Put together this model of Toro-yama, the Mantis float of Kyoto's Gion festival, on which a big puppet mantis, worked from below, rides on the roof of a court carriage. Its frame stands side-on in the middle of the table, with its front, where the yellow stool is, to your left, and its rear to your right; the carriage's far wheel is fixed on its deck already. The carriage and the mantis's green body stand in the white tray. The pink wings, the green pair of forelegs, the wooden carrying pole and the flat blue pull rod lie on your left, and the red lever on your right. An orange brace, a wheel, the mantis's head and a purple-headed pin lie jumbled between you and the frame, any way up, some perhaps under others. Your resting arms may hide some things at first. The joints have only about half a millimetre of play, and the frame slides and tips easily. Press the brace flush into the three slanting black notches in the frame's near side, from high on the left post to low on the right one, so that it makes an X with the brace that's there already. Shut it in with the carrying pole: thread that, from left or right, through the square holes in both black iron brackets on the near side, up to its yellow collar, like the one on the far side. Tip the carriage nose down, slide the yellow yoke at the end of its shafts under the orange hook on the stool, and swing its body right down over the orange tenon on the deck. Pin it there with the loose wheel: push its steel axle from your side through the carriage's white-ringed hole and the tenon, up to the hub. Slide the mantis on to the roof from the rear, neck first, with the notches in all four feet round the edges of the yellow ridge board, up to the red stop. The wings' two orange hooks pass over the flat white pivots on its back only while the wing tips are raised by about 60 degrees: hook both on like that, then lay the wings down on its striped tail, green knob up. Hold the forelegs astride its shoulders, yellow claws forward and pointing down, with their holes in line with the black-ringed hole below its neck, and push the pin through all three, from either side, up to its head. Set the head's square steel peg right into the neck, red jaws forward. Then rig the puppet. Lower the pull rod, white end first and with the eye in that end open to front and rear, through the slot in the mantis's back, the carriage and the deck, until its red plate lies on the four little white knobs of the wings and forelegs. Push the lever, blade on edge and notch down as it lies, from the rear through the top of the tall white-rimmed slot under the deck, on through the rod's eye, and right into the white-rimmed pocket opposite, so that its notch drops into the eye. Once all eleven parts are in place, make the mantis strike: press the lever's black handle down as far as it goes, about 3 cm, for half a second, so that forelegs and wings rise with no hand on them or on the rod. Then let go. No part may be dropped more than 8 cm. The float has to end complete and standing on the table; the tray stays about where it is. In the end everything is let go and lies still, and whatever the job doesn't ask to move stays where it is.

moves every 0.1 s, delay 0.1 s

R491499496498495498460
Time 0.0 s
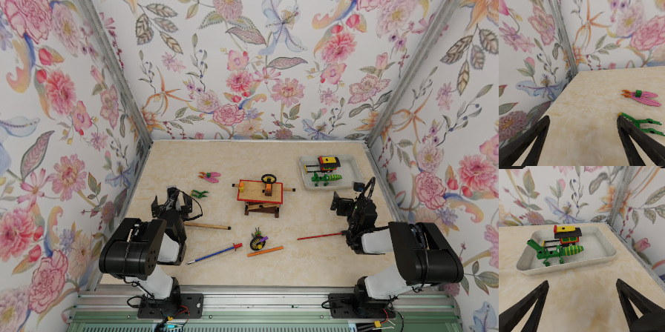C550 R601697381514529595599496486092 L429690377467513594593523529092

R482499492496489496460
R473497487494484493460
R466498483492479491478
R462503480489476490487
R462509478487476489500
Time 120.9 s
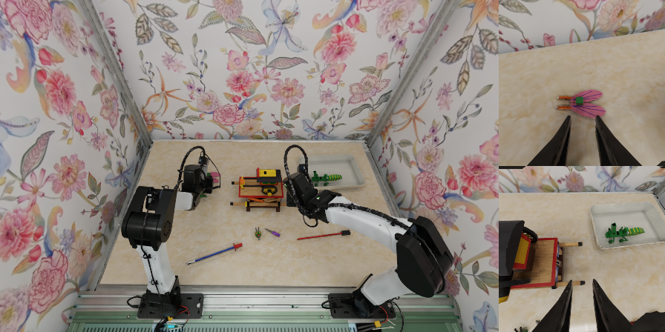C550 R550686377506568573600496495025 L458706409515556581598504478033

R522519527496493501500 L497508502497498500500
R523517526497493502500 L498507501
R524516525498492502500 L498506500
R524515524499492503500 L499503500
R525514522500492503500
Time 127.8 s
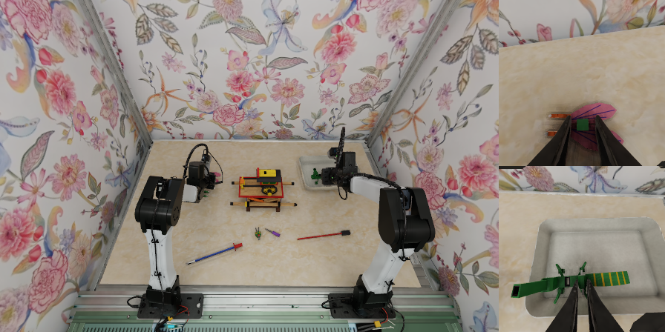C550 R586699409496570571600499507010 L459715420514558580598504480033

R459442470501504501491
R460447468500505501491
R465449467499507500491
R468450466499508500491
R469449466500508500491
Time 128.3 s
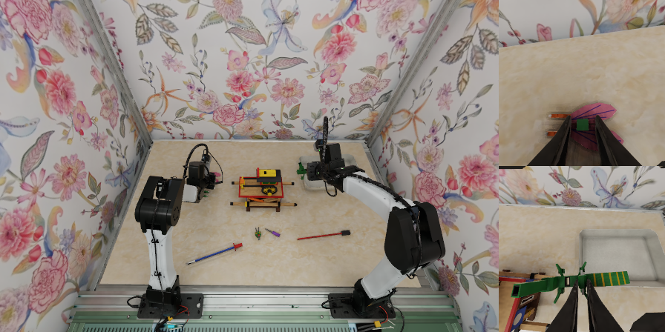C550 R565680401494569572600500509010 L459715420514558580598504480033

R470449466500509500491
R473451466500509500491
R476453468500509500491
R486467475500508499491
R496482483499508498491
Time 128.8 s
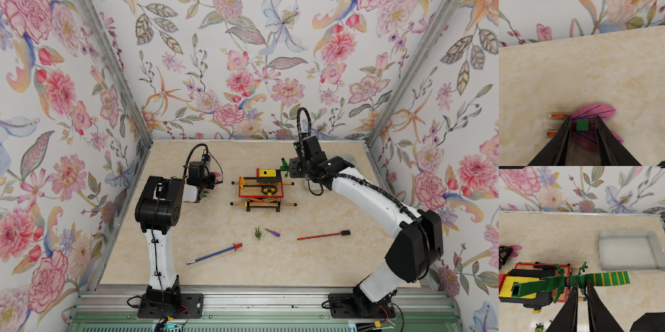C550 R546663390494568573600501507010 L459715420514558580598504480033

R504495490498508498491
R507499494498506497491
R504499497499505498491
R501497498500504499491
R498496498501503499491
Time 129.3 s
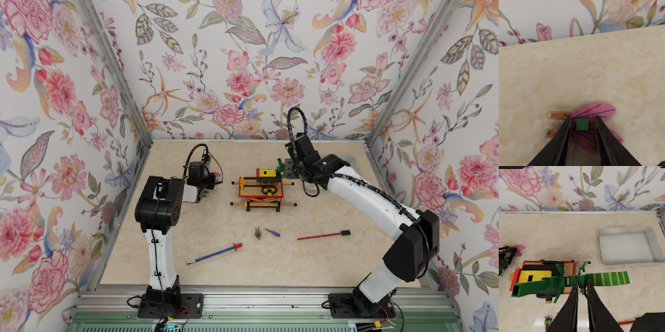C550 R543661387498570572600500502010 L459715420514558580598504480033

R498496499501503499492
R499496499501502499491
R503495500501503499492
R505494499501503499491
R506494500502503499492
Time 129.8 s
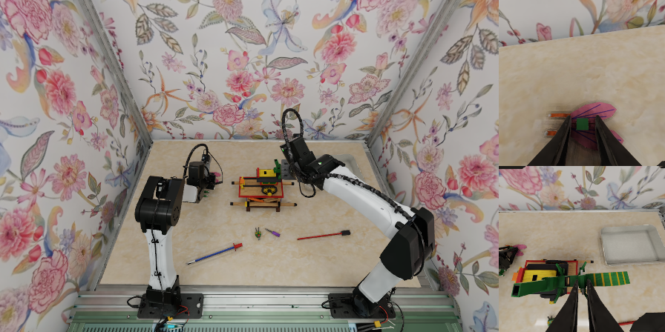C550 R541662387498570571600500502009 L459715420514558580598504480033

R505494499
R505494499
R505494499
R505494500
R504495499
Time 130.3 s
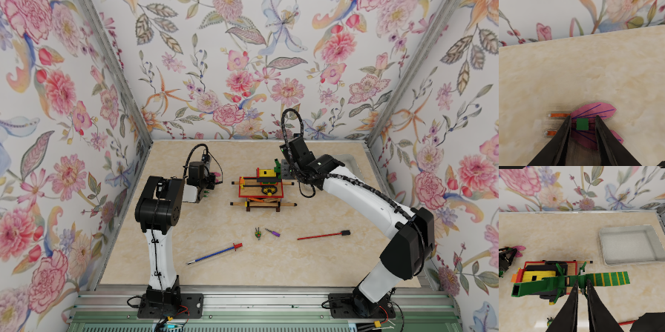C550 R541662387500569572600500501009 L459715420514558580598504480033

R503495499
R502495499
R501495499
R501495500
R501496500
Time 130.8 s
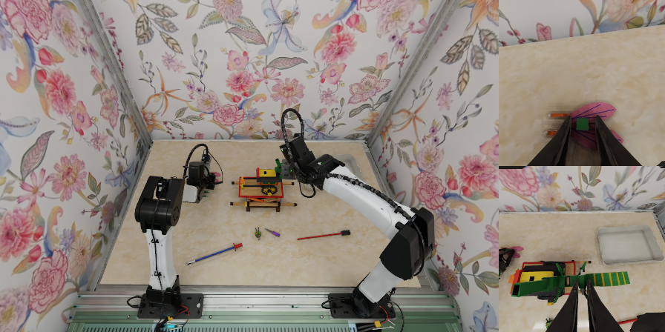C550 R542662387501569572600499500009 L459715420514558580598504480033

R501497499
R501497499
R501497499
hold
hold
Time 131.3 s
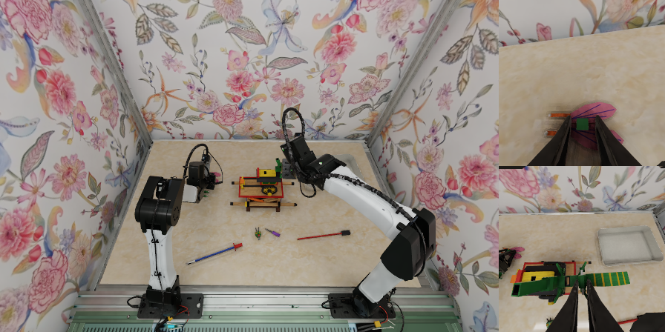C550 R542661387501569573600499500009 L459715420514558580598504480033

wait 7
R499503500499501500492
R498504500499502499492
R497505500499503499492
R496506501500503499492
R494506502
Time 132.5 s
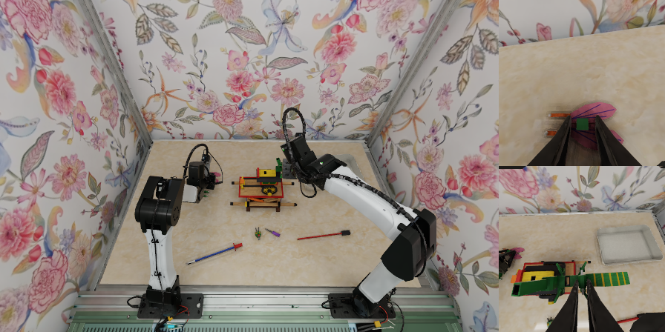C550 R542660387501569573600500498009 L459715420514558580598504480033

R492506502
R492507503
R491507503
R492508503
R494509503
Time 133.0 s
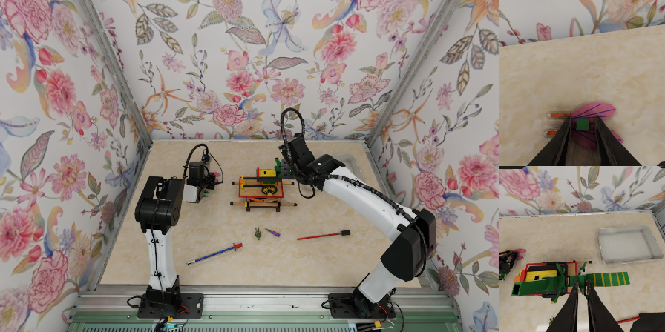C550 R541660386502568573600500497009 L459715420514558580598504480033

R495509503
R496509504
R495509504
R496509504
R496508502
R498504501
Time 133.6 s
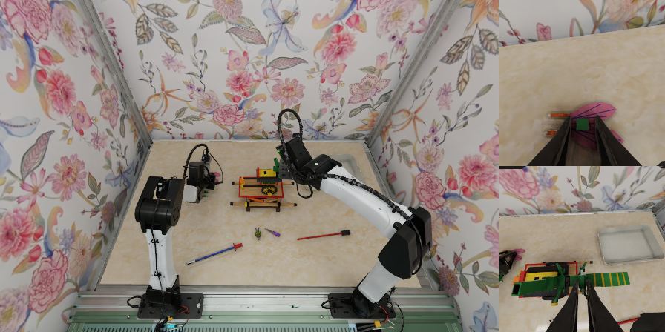C550 R540662387503569573600499497009 L459715420514558580598504480033

hold
hold
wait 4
R498500500
R497500500
R495500500
